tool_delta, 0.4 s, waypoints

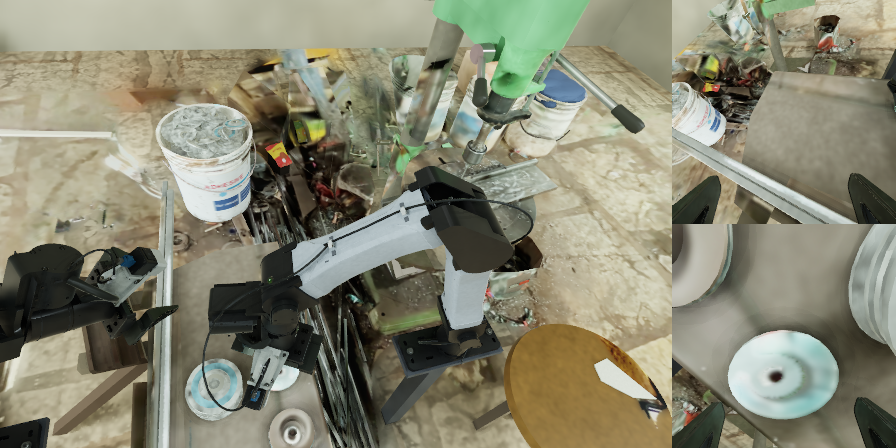R -16 704 280, -1 100 -2, -97 -1 26, 91. L -220 608 350, 59 52 62, 61 23 -76, 92. Camera 739, 10 76 65, 99 -13 0

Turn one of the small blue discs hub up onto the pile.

R508495516500500500501 L500500500500500500501
